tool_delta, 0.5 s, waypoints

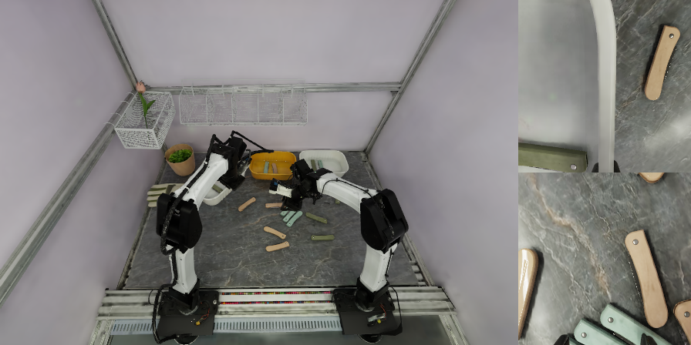R 112 785 473, -46 88 7, 25 5 97, 45. L -111 703 516, -6 97 25, 77 20 -60, 5. Camera 875, 0 77 64, 100 -1 0

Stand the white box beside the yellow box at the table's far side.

R481400491482495526501 L514437505487517585495
